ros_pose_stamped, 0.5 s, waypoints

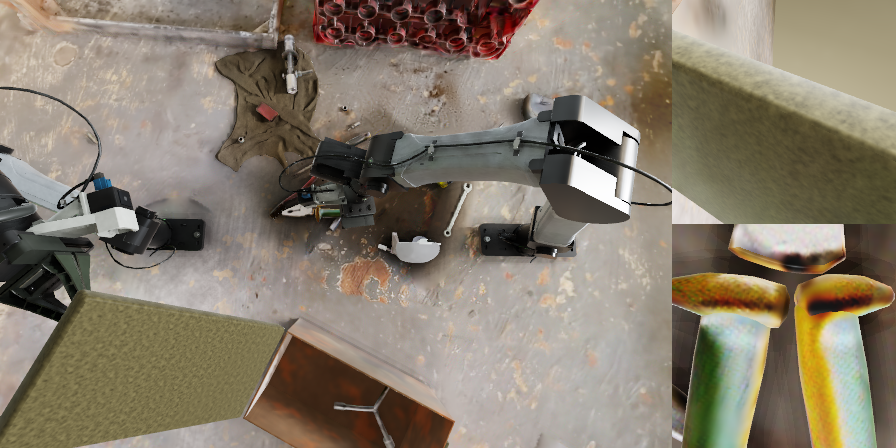R 79 -11 18, -5 22 -97, 98 18 0, 89. L -130 265 376, -72 -69 -6, -4 -4 100, 0. Camera -82 -3 715, 16 2 -99, 2 -100 -2
right_pose: {position: {x: 0.0795, y: -0.0106, z: 0.0179}, orientation: {x: -0.636, y: -0.763, z: -0.071, w: 0.089}}
right_gripper: {position: 0.0894}
left_pose: {position: {x: -0.1303, y: 0.2647, z: 0.3762}, orientation: {x: 0.668, y: -0.286, z: -0.271, w: 0.631}}
left_gripper: {position: 0.0000}

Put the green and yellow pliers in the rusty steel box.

right_pose: {position: {x: 0.0784, y: -0.0115, z: 0.0175}, orientation: {x: -0.636, y: -0.764, z: -0.069, w: 0.090}}
right_gripper: {position: 0.0202}
left_pose: {position: {x: -0.1303, y: 0.2648, z: 0.3759}, orientation: {x: 0.668, y: -0.287, z: -0.271, w: 0.631}}
